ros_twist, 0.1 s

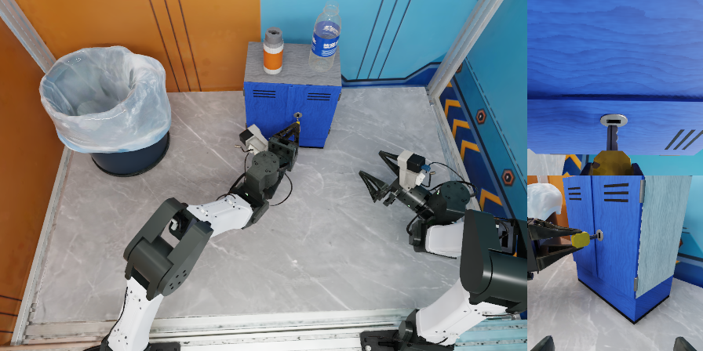R 392 -269 149, 75 67 0, 67 -75 -1, 75. L 493 -86 165, 87 -48 0, 0 0 100, 23. Camera 2 18 860, 47 -3 -88, -5 -100 0

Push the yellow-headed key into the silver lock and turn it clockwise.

right_twist: {linear: {x: 0.000, y: 0.000, z: 0.000}, angular: {x: 0.00, y: 0.00, z: 0.00}}
right_gripper: {position: 0.076}
left_twist: {linear: {x: 0.016, y: 0.004, z: 0.000}, angular: {x: 0.00, y: 0.00, z: 0.00}}
left_gripper: {position: 0.000}
